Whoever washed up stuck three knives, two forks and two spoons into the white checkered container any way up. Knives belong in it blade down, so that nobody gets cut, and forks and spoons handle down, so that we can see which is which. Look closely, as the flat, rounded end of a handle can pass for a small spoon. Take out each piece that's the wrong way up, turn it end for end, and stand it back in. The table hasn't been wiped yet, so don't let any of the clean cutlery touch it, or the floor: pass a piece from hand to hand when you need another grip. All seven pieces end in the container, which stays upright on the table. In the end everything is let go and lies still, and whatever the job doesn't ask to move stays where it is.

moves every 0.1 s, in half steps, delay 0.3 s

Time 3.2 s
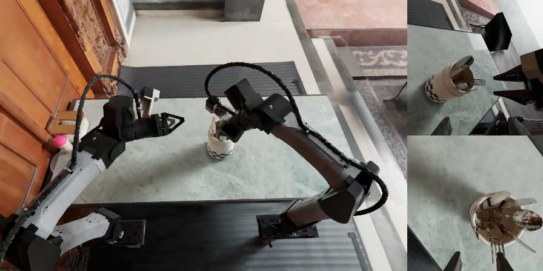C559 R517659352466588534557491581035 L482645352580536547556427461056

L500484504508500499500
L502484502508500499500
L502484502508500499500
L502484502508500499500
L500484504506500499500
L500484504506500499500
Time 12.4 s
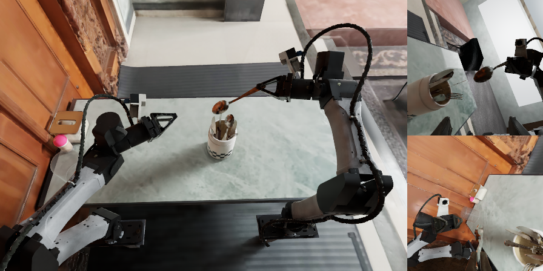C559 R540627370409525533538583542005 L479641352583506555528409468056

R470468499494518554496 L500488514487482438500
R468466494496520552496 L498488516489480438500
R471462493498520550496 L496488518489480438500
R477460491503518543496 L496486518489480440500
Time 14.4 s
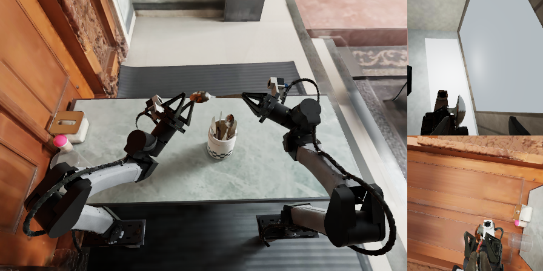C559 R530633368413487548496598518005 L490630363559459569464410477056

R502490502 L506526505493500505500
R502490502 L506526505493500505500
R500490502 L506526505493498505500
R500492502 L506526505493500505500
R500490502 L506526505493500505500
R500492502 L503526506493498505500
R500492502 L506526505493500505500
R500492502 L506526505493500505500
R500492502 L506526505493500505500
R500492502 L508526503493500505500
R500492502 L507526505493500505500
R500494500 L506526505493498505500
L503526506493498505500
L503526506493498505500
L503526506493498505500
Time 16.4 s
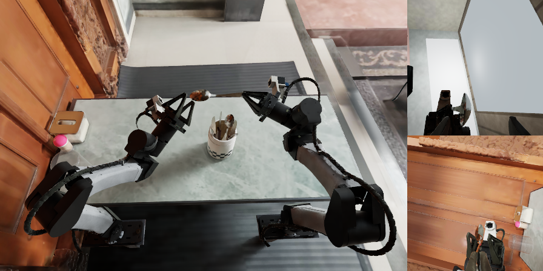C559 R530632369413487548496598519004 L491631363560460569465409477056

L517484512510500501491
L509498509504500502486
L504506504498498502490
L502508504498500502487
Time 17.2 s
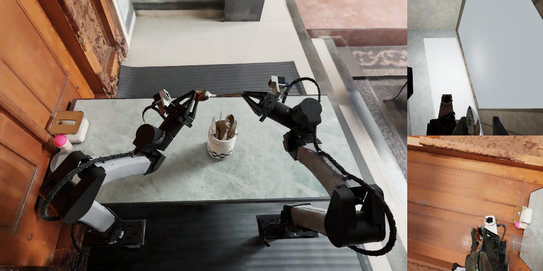C559 R530632368413487548496598520004 L496630367560457567466410472024

L504508502
L502508502498500502478
L502508502498500502478
R500504502 L500502502500498500490
R500504502 L502502500500500500490
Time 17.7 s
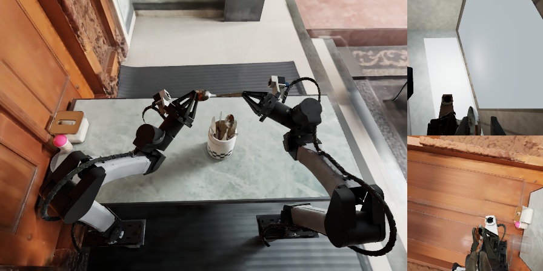C559 R530631368413486548496598520004 L496630367561457567466410473017

R500504502 L500502500500500500490
R500504502498500500523
R500504502498500500523
R500504502498500500517
R500504502
R500504502
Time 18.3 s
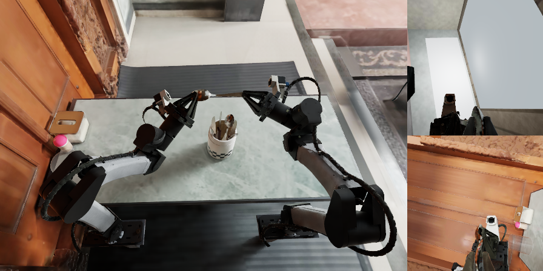C559 R530631368413486548496598521017 L496631367561458567467409473011

R502504502
R524510485
R546514465500498500500
R556518454
R554528450499496488500 L496488500502500516491
R546536449499496476500 L490474499504502533491
R542534448502502462500 L486462496507504547491
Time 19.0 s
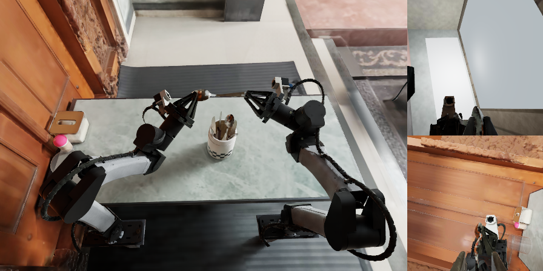C559 R534632367414486550496598521026 L496631367561458567467410473011

R538534452505504454500 L483446492510506553491
R535536462504510450500 L491454491507506559491
R537544472502514450500 L501478492503508567491
R536558470498516447500 L509500493498508570491
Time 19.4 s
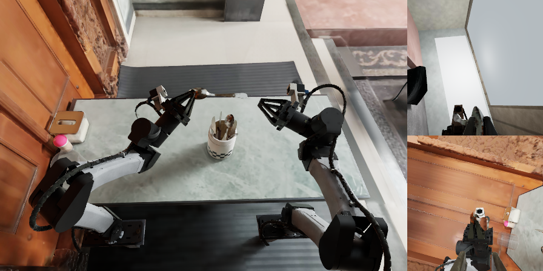C559 R543632360415493553508596525026 L493627368566464566479407471011

R534564466496516447500 L511510491496506570491
R533562457496516445500 L519522492494504570491
R534558451498516443500 L523528493494502568491
R532556447498514447500 L523532493496502568491
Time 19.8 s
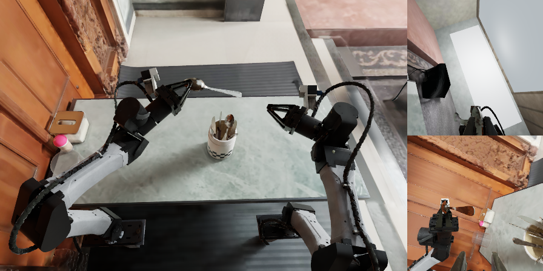C559 R549633355421510560534589530026 L492618367575479563503406465011

R530552447497512453500 L523536495498500568491
R520544462496508467500 L514542500496498554491
R506532479494500485500 L514548500496498552491
R497520490494496497500 L514546498496496550491
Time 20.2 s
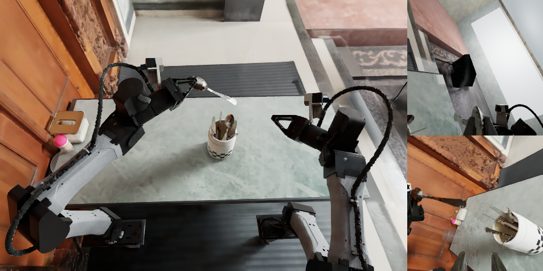C559 R553638348431527567558576529026 L496616367579501562530412464011

R494514497494494503500 L516532498499498544491
R494510499493494505500 L513522495502498536491
R496510500495496506500 L504522498503496530491
R496508500495496506500 L504520500501496526491
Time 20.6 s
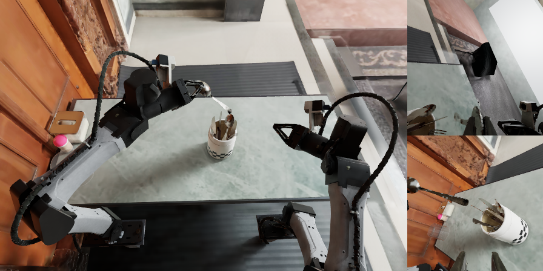C559 R555641344436534569566569528026 L500621366577520560549421463011

R496508498495496506500 L506516501501496524491
R494506497495496506500 L502508500502496518491
R494506497495496506500 L498498500501496508491
R494506497495496506500 L494490499502498498491
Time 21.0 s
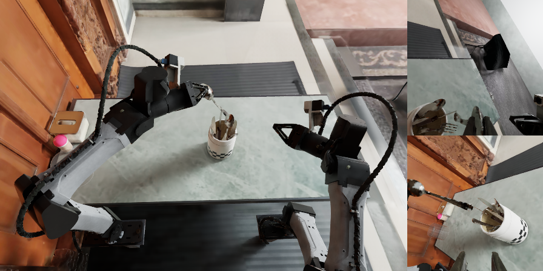C559 R555641344436534568566569528026 L503623365575529560558428462011

R496506498495496506500 L494486501
R496506498495496506500 L494486501
R496506498495496506500 L496488500
R494506497495496506500 L496488500
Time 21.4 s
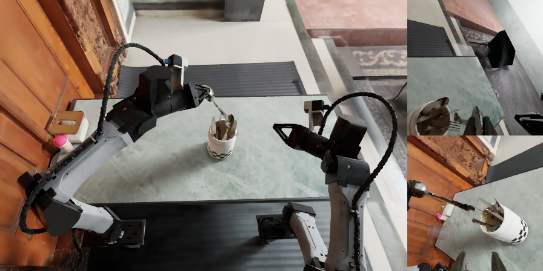C559 R555641344436534568566570528026 L504624365573532560561431462011

R496506500496496504500 L496488498
R496506500496496504500 L496488498
R496506500496496504500 L496488498
R496506498498496504500 L496488500
R496504498 L494488499
R496504498 L494488499
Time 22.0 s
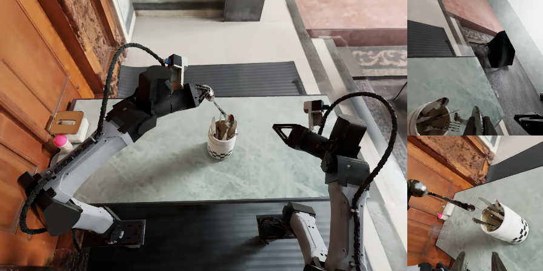C559 R554641344435535568566570527026 L504624365573532560561431462011

R496504498 L496488500
R496504498 L496488498
R498504500 L496488498
R498506500 L496488498
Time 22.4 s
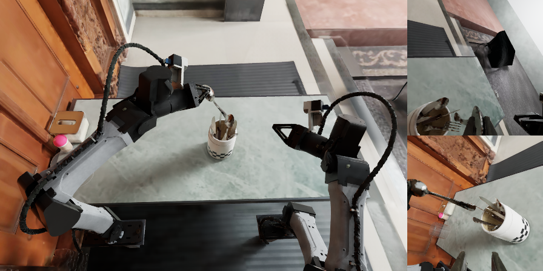C559 R554641344435534567565570528026 L504624365573532560561431462011

R498506500 L496488500
R498506500 L494488499
R500506500 L494488499
R500506500 L507516493501506508491
R500506500 L519544488502512518491
R500506500 L522556486501516522491
R500506500 L527574493505516529491
R500506500 L528586497508514533491
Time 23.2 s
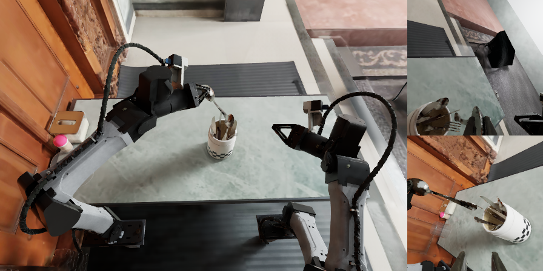C559 R554641344434534567565571528026 L504624365574532560562431461011

R500506500 L530594497512514538491
R500506500 L532594500514516536491
R500506500 L530590501514514534491
R500504500 L528588503515514530491
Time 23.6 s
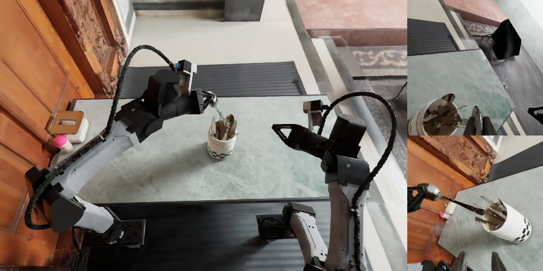C559 R554641344434534567565571529026 L508633364574539555566440454011

L524584501513512528491
L522580500511510523491
L522576500510508521491
L522576500510508521491
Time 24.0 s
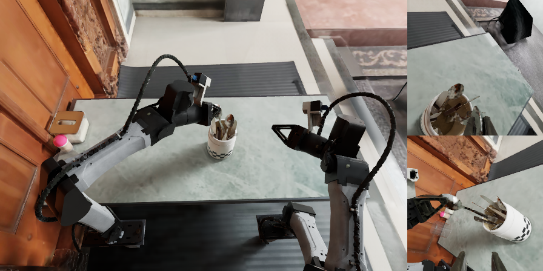C559 R554642344433534566564571528026 L513647363572548550569453446010

L520576500510508519491
L516576500510508519491
L510556501508504515491
L510548501507504513491
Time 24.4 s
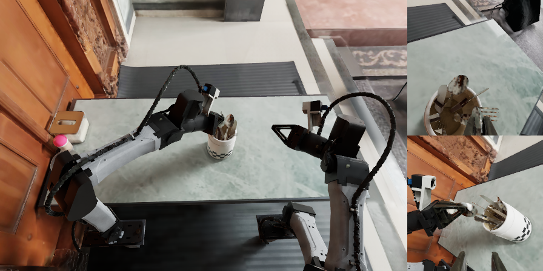C559 R554642344433534566564571528026 L517658362570553548570462440010

L508542501507504511491
L508546501507502511491
L504544498505502511491
L506540499503502510491
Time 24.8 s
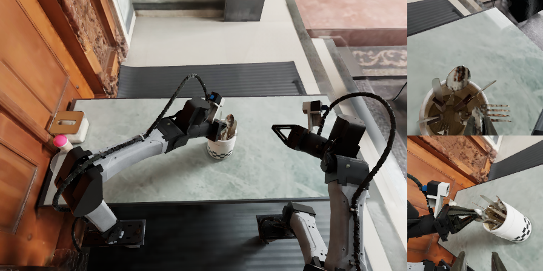C559 R554642344433534566564571528026 L520666361568556546570468436010

L504532498503500508491
L504530498503500508491
L504532496503500508491
L502530498503500508491
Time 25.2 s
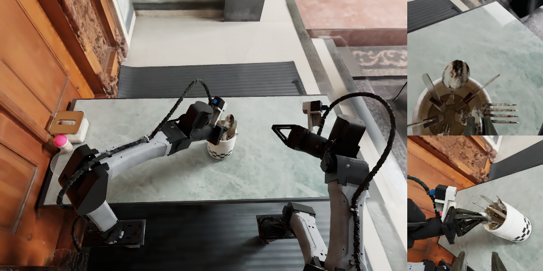C559 R554642344433534566564571528026 L521671361567558546570471434010

L498520500499498506491
L494510499498498504491
L494508501
L494508501
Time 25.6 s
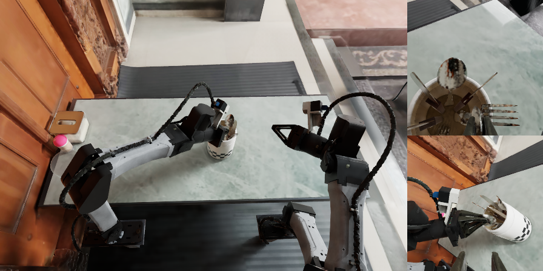C559 R554642344433534566564571528026 L522673360567558546569473433010

L494508499
L496508500
L496508500
L494508499
L494508499
L496508500
L494508499
L494508499
L494508499
L496508500
L496508500
L496508500
L496508500
L494508499
L496508500
L496506500
L496506500498498502514
L496506500498498502511
L496506500498498502509
